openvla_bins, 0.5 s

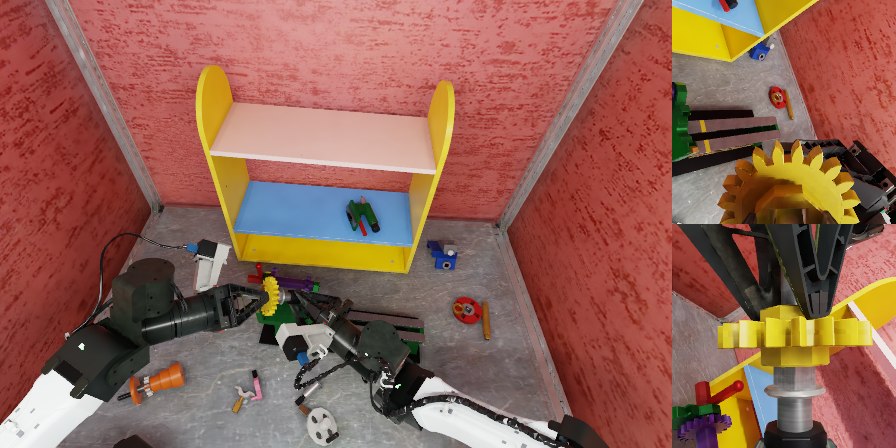R -70 139 652, -76 -53 37, 40 -84 -37, 27. L -134 130 613, 79 -10 61, 57 -26 -78, 29. Camera 882, 3 -66 -75

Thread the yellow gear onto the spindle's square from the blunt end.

128 128 128 128 128 128 0 128 129 128 126 128 127 0
